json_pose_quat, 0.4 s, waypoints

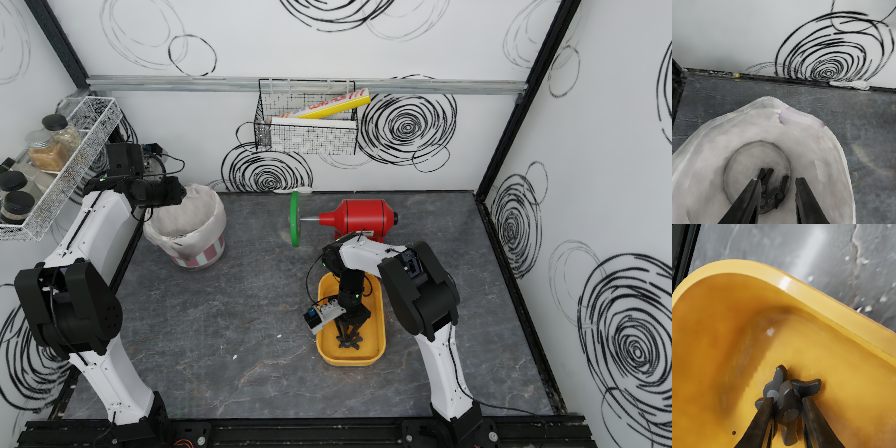R 224 -89 33, -50 8 -86, 78 47 -41, 22. L 519 339 239, 71 -11 -70, 1 -99 17, 26. Camera -133 -55 883, 64 -1 -76, -1 -100 1
{"right": {"position": [0.224, -0.089, 0.033], "rotation": [0.243, -0.505, -0.822, 0.098], "gripper": 0.022}, "left": {"position": [0.519, 0.339, 0.239], "rotation": [0.077, 0.921, 0.038, 0.381], "gripper": 0.026}}

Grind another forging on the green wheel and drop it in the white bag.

{"right": {"position": [0.235, -0.090, 0.054], "rotation": [0.226, -0.512, -0.825, 0.085], "gripper": 0.000}, "left": {"position": [0.519, 0.339, 0.238], "gripper": 0.027}}
